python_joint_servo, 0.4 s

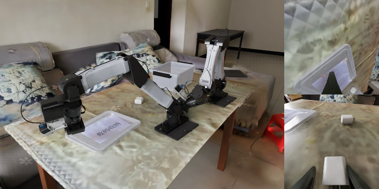R joints 98 108 32 25 57 47, 93 112 22, 78 46 -42, 50 -87 -2, 60. L joints 78 137 125 -79 29 4, 175 662 83, 48 -13 -87, 84 -23 49, 0. Camera -533 988 553, 64 -66 -39, -71 -70 0
right.servo_j([1.710, 1.879, 0.563, 0.439, 0.997, 0.821])
right.gripper.move(0.060)
left.servo_j([1.363, 2.399, 2.177, -1.386, 0.513, 0.073])
left.gripper.move(0.000)

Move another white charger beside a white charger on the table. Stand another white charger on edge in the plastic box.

right.servo_j([1.710, 1.884, 0.548, 0.436, 0.999, 0.817])
